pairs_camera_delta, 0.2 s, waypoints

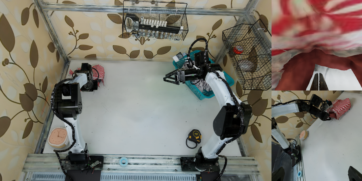R 160 -68 854, -95 9 30, 28 -22 93, 94. L -296 -9 1120, -5 28 96, 100 -5 7, 0. Camera 961, 1 -55 -84

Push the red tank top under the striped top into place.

R: position x=+0 y=+0 z=+0 rotation rx=+0.0 ry=-0.1 rz=+0.0 grip=-1 | L: position x=+5 y=-16 z=+17 rotation rx=-0.6 ry=+0.8 rz=+0.6
